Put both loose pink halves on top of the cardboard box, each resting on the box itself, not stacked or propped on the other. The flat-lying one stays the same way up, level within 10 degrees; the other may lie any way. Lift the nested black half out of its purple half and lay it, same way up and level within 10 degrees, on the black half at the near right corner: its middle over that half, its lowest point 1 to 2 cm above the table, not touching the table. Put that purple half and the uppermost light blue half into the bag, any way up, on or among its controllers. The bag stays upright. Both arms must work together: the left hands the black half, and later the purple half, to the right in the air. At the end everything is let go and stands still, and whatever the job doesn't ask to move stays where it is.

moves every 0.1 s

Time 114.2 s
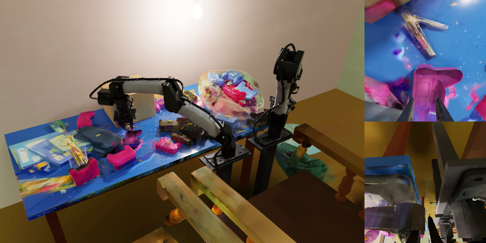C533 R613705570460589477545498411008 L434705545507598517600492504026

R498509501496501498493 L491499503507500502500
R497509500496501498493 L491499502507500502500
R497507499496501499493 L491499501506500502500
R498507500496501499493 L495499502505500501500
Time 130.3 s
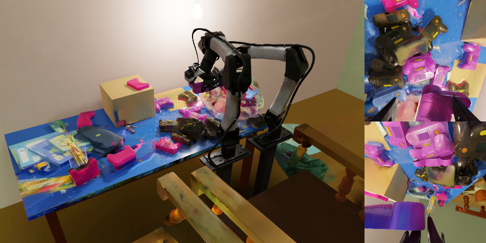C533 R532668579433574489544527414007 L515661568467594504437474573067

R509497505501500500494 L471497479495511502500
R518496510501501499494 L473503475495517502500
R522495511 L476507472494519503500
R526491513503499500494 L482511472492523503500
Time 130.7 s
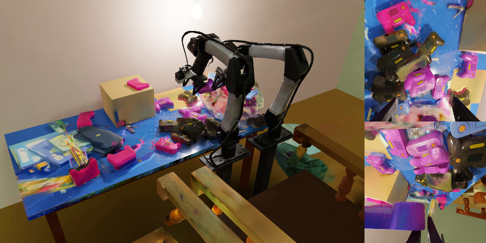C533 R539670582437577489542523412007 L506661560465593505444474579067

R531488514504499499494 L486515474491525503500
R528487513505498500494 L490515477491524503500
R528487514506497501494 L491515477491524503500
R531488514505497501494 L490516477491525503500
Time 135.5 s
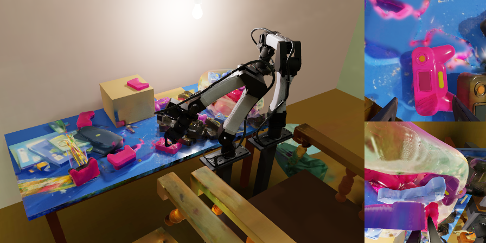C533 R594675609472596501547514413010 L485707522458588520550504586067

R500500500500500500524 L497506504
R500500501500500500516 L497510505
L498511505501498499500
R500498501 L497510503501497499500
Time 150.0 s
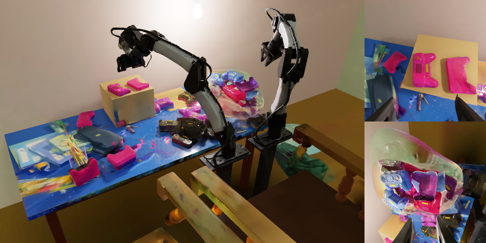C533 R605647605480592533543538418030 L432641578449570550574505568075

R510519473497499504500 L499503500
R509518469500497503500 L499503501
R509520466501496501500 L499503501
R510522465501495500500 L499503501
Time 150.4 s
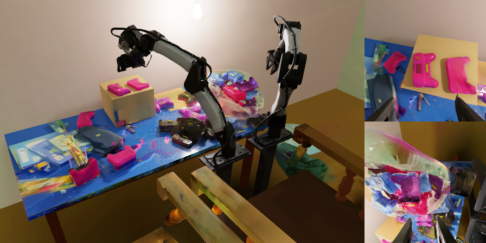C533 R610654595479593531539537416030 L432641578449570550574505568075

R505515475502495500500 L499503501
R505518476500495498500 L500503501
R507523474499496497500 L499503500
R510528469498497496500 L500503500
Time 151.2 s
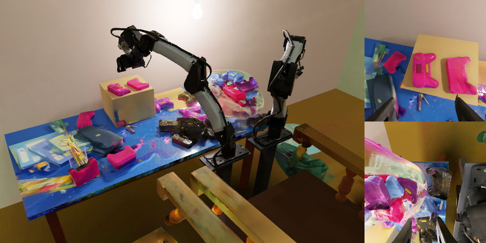C533 R615669580480595524539530413030 L432641578449570550574505568075

R507536481484497503500
R505535485482497506500
R503535488479496509500
R502533489478497510500
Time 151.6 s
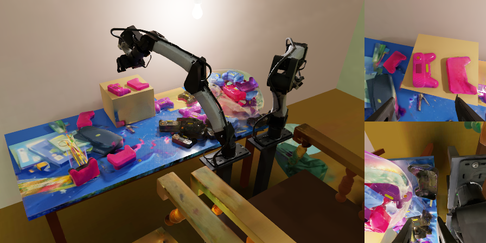C533 R617679576472596504538515409030 L432641578449570550574505568075

R501529490479497511500
R500527491480497511500
R500528493484497509500
R499529494488498507500
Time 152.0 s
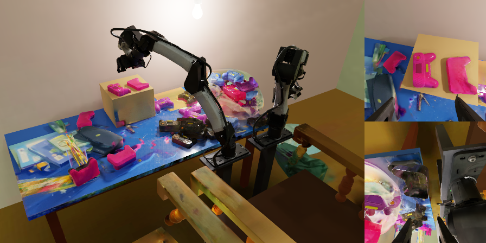C533 R617689575460590483538500407030 L432641578449570550574505568075

R499524495492498504500
R499520496496498502500
R499518497
R498516497
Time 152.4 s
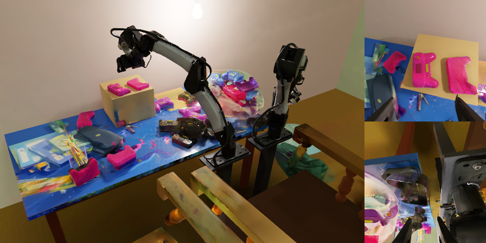C533 R617695575458589480538497407030 L432641578449570550574505568075

R497514496
R497513497
R497512497
R497512497
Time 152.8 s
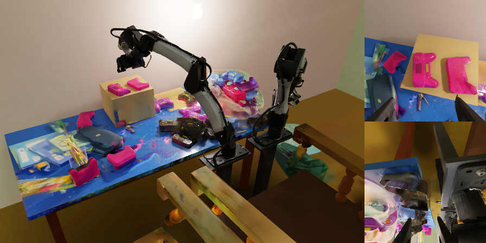C533 R617698575458589480538497407030 L432641578449570550574505568075

R497512497
R496509497
R496506496
R497504496
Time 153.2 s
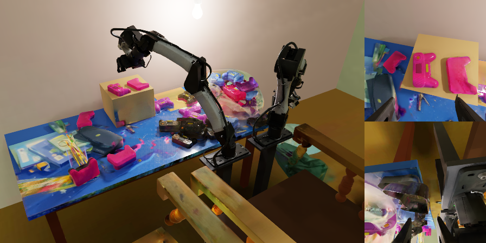C533 R617700575458589480538497407030 L432641578449570550574505568075

R497504497
R497504497
R497504497
R497503497
R498502499
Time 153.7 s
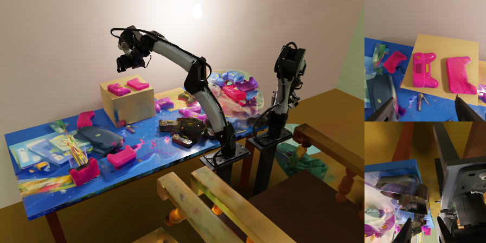C533 R617700574458588479539497408030 L432641578449570550574505568075

hold
hold
hold
hold
R498505498499500499500
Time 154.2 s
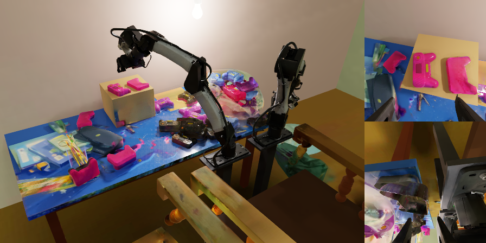C533 R616701574458588479539497408030 L432641578449570550574505568075

R495510496498499499500
R493513494497500499500
R494513494497501499500
R496508496
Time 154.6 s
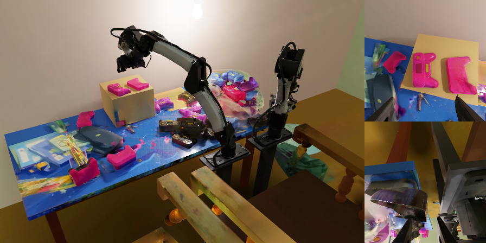C533 R614705573459588477541495409030 L432641578449570550574505568075

R497507497
R497507498
R496508497
R497505498
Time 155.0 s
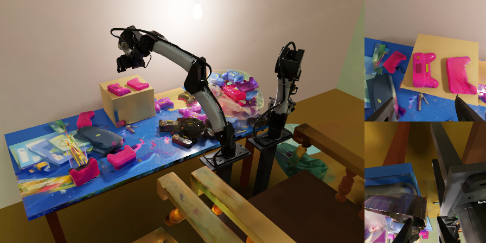C533 R613708572460588476541494409030 L432641578449570550574505568075

R497504498
R497505499
R496507498
R497505498
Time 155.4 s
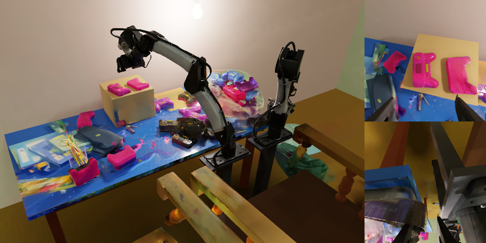C533 R613710571460588476541493409030 L432641578449570550574505568075

R498503499
hold
hold
hold
hold
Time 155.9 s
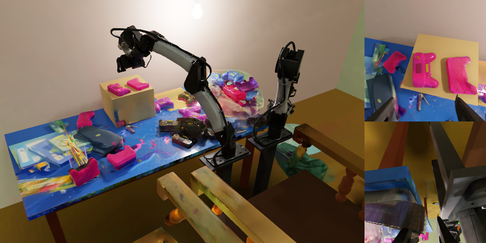C533 R612710571460588476540493409030 L432641578449570550574505568075

R499499500500500500470
R499499500500500500470
R499499500500500500492
R500499501500500500493
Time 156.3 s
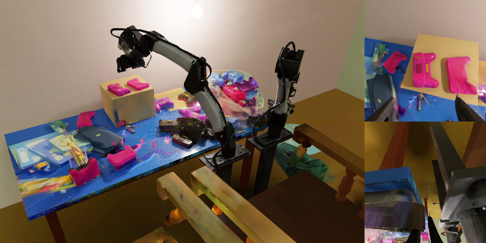C533 R612711571460589476540493409008 L432641578449570550574505568075

R500499500500500500493
R500499500501500500493
R499496499501498501493
R498493497502496501493
R495494496502496501493
R493496496502496501493
R492498496502497501493
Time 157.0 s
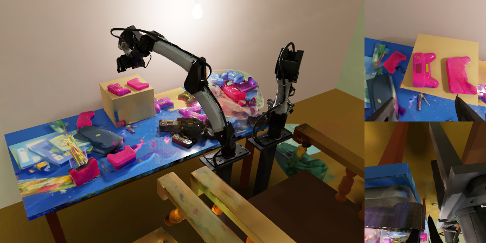C533 R612710570461589475542493410008 L432641578449570550574505568075

R494501497
R496504499500500501493
R497504500
R498502500
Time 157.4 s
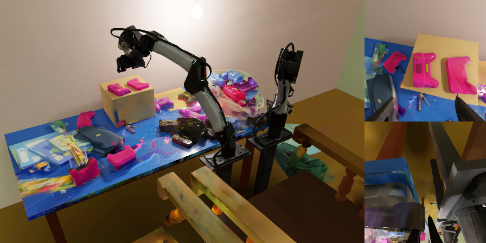C533 R610710569461588474544493410008 L432641578449570550574505568075

R499502500
R499502500
R499502500
hold
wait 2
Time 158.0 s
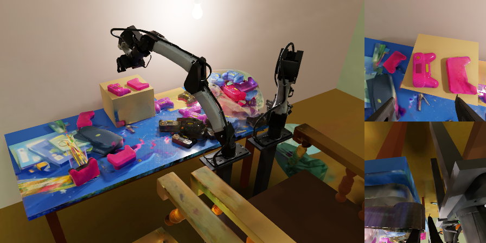C533 R610710569460588474543493410008 L432641578449570550574505568075

hold
hold
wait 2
R501500500500500499524
R501500500500500499524
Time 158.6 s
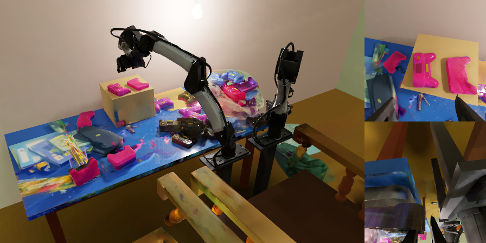C533 R610711570460588475543494410022 L432641578449570550574505568075

R501499499500499500517
R500498499
hold
hold
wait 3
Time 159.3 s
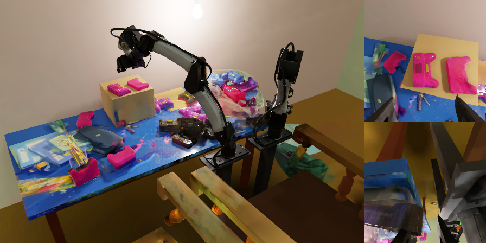C533 R610711570460588475543493410031 L432641578449570550574505568075

hold
R501499501501500500469
R501499501500500500469
R501499501500500500491
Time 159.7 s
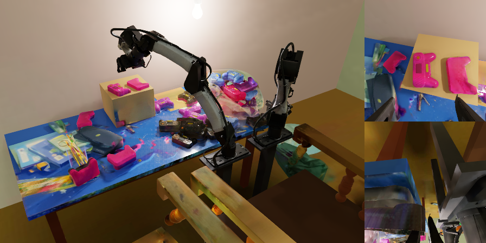C533 R610711570460588475543494410008 L432641578449570550574505568075

R501498501500501500493
R499496501500501500493
R498495502500500500493
R495496504
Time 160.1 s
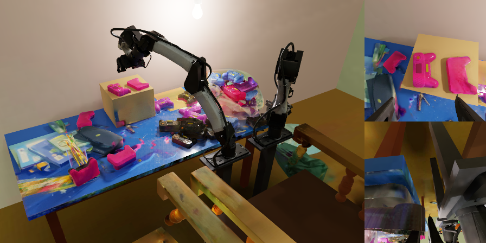C533 R609711569460588473544493411008 L432641578449570550574505568075

R493497505
R494498505
R493500505502503499493
R492501505501503500493
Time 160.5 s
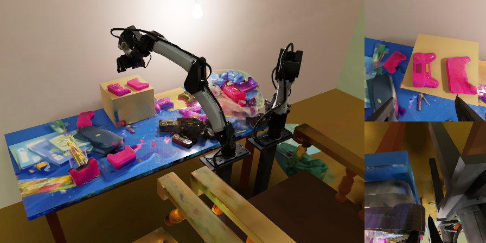C533 R608710569462588472546492412008 L432641578449570550574505568075

R492504505501504500493
R494506503501504501493
R494505501500504501493
R494503498499503501493
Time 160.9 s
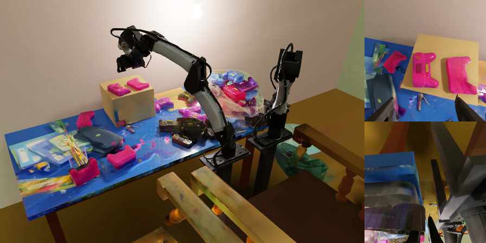C533 R607711570462589474545494411008 L432641578449570550574505568075

R495503498499503501493
R496503498499503501493
R496503498499503501493
R497503498
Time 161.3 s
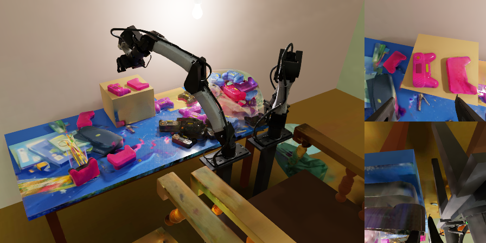C533 R607711570461588475544494410008 L432641578449570550574505568075

R498502498
R499502498
R500502498
hold
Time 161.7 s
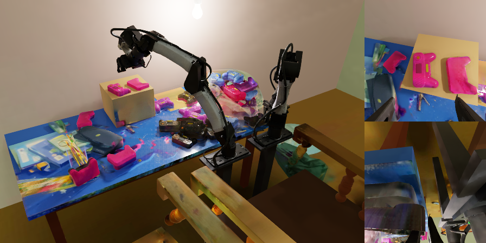C533 R606711570459588475543494410008 L432641578449570550574505568075

hold
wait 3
R501501499499499499524
R501501499499499499524
R501500499499499500516
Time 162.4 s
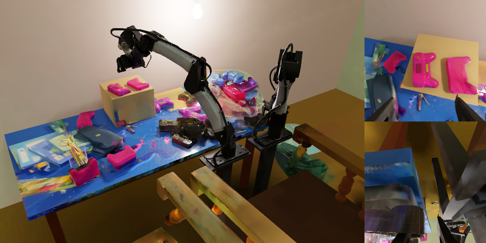C533 R606712570461588475543493410031 L432641578449570550574505568075

hold
R500498501
R500498501
R500498502
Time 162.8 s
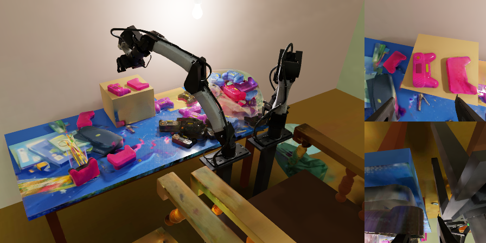C533 R606712570461588474543493410031 L432641578449570550574505568075

R501499503
R501499503
R500498503
R500498503
R501498503
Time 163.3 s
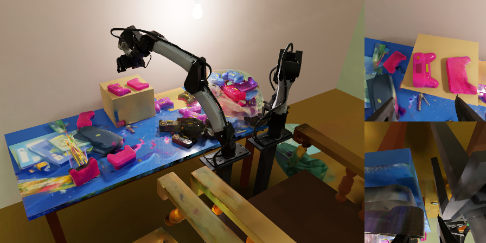C533 R606712570461588474543493410031 L432641578449570550574505568075

R501499503
R500499502
hold
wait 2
R502495503
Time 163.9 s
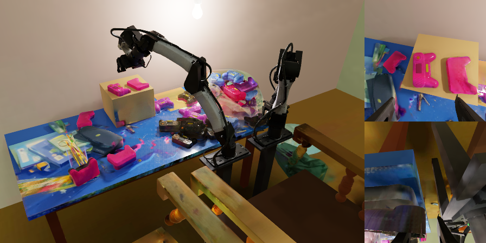C533 R606712570461588474544493410031 L432641578449570550574505568075

R504490505
R506485507
R508483508
R511475507
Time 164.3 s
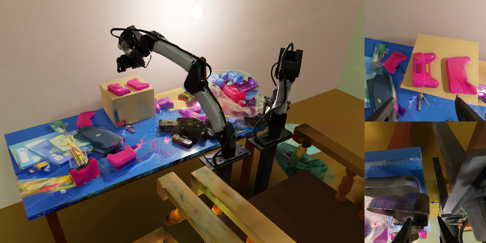C533 R608706573460588475543494410031 L432641578449570550574505568075

R514469505
R514468502
R513470499
R509481498
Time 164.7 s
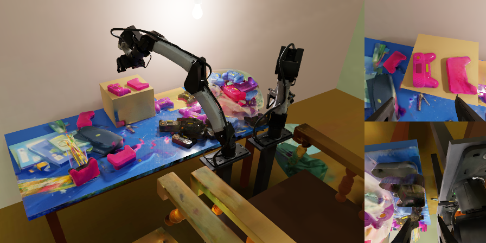C533 R611695573459587474543493410031 L432641578449570550574505568075

R506492499503499498500
R503498499
R502499498
R502499498
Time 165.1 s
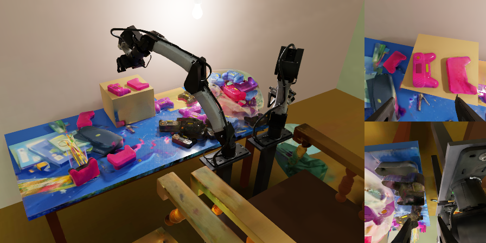C533 R612694574460588475544494410031 L432641578449570550574505568075

R502499498
R501499498
hold
hold
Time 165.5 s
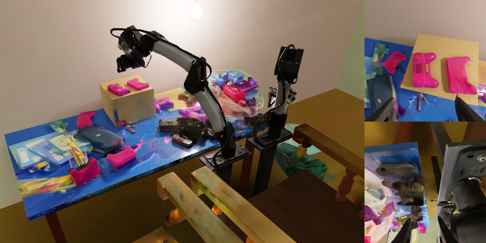C533 R613694573461589475543494410031 L432641578449570550574505568075

hold
hold
hold
hold
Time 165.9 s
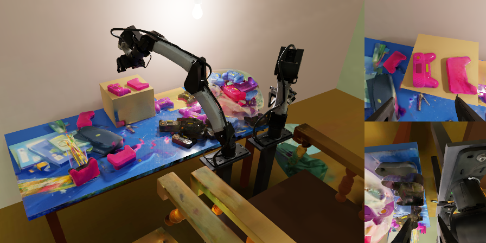C533 R613694573461589475543494410031 L432641578449570550574505568075

hold
hold
hold
hold
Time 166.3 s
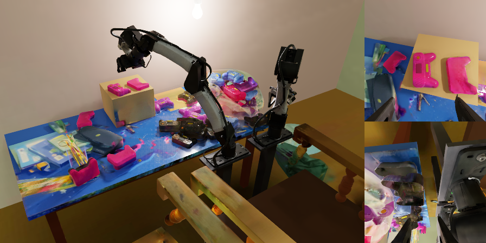C533 R613694573461589475543494410031 L432641578449570550574505568075

hold
hold
hold
hold
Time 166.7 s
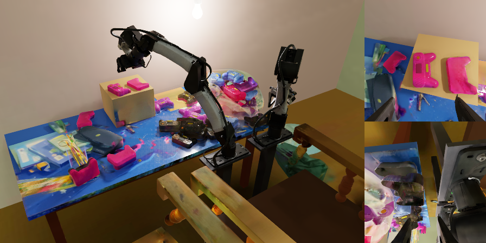C533 R613694573461589475543494410031 L432641578449570550574505568075

done
